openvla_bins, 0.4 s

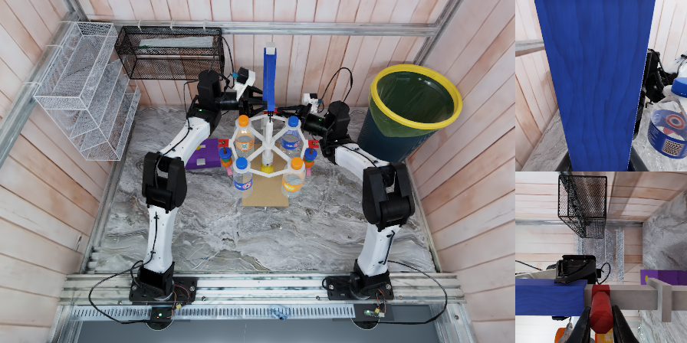R 75 -190 906, -90 -38 21, -1 50 87, 16. L 31 -219 870, 100 -2 1, 2 86 -51, 32. Camera 947, 1 -50 -86

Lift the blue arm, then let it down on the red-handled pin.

128 128 128 128 128 128 0 128 129 133 128 128 128 73
